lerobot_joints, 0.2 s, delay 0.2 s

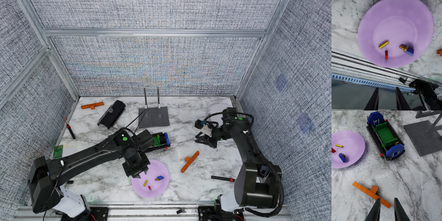R joints -6 85 68 -62 -46 -78, 296 -214 175, 21 70 -68, 97 -25 4, 22. L joints -54 91 77 -73 13 -84, 138 47 145, -14 -19 -97, 50 -86 10, 23. Camera -126 -51 887, 65 -1 -76, -1 -100 1
{"right_j1.pos": -5.8, "right_j2.pos": 85.4, "right_j3.pos": 67.8, "right_j4.pos": -62.0, "right_j5.pos": -46.4, "right_j6.pos": -78.4, "right_grip.pos": 23, "left_j1.pos": -54.2, "left_j2.pos": 90.5, "left_j3.pos": 76.9, "left_j4.pos": -72.6, "left_j5.pos": 13.4, "left_j6.pos": -84.0, "left_grip.pos": 24}

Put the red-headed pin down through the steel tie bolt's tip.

{"right_j1.pos": -6.3, "right_j2.pos": 85.4, "right_j3.pos": 66.1, "right_j4.pos": -62.7, "right_j5.pos": -48.3, "right_j6.pos": -78.8, "right_grip.pos": 23, "left_j1.pos": -59.2, "left_j2.pos": 93.2, "left_j3.pos": 63.2, "left_j4.pos": -53.7, "left_j5.pos": 13.5, "left_j6.pos": -98.7, "left_grip.pos": 25}
